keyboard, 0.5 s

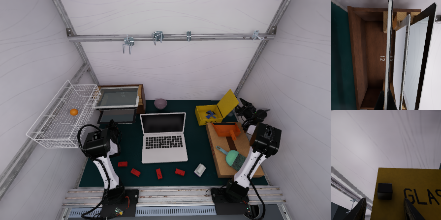R 521 679 680, -32 -11 94, -32 95 0, 49. L -389 777 581, -27 0 96, -1 -100 0, 5. Camera 890, 0 75 66, 100 0 0

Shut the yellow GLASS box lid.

L> a2 f2 w11 x5
